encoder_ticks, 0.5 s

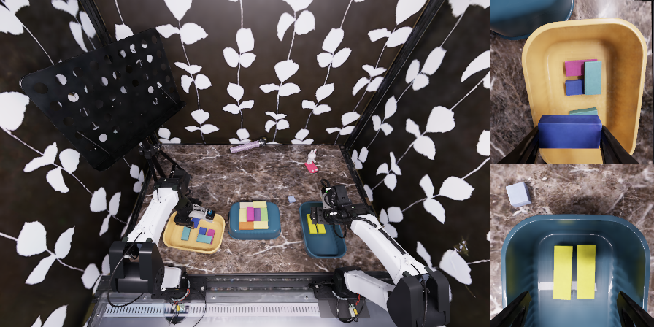R joints 9 66 45 -47 2 9, 248 -270 95, 36 2 -93, 0 -100 -3, 85. L joints -2 80 64 -74 11 102, 225 264 119, -3 -19 -98, -97 24 -1, 61. Camera -101 71 899, 62 -2 -78, -1 -100 2
2152,2799,2557,1510,2072,2147,85,2029,2956,2780,1205,2170,3203,61

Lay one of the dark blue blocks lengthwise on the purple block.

2152,2799,2557,1510,2072,2147,85,1657,3067,2905,1329,2165,2685,51
